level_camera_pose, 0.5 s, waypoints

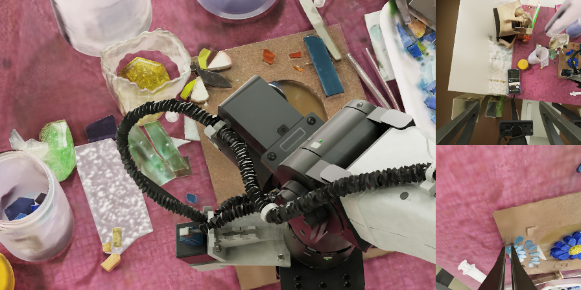R 83 752 197, 1 100 0, -2 0 100, 8. L -258 466 42, -16 88 44, 94 0 35, 94. Camera 772, 0 92 38, 100 0 0
R521688299501600500498500600008 L436616260484588544594500535094

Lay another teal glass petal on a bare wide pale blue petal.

R521688299501600500498500600022
